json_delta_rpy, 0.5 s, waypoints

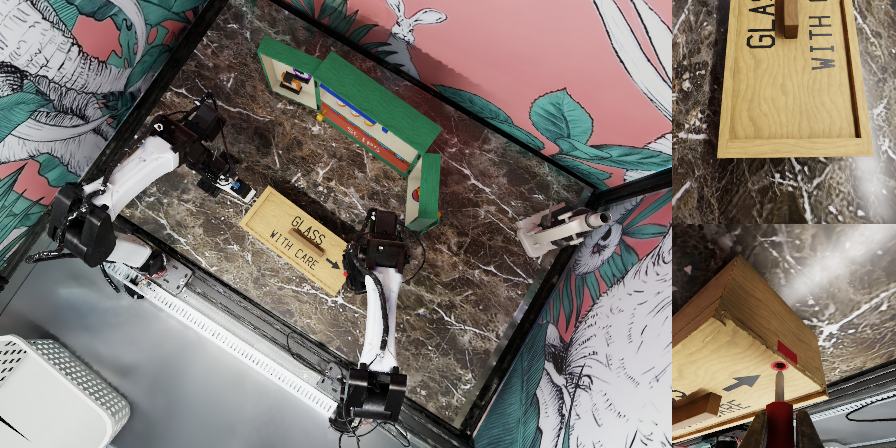R 237 -129 119, -26 23 -94, -67 -74 0, 15. L 264 188 115, -5 -64 -77, -100 8 0, 0. Camera 203 -116 1229, 10 7 -99, 53 -85 0

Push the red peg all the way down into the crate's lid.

{"right": {"position": {"x": 0.3, "y": 1.3, "z": -6.4}, "rotation": {"roll": -0.3, "pitch": 0.2, "yaw": 0.0}, "grip": 0.00}, "left": {"position": {"x": 0.1, "y": 0.3, "z": -0.1}}}
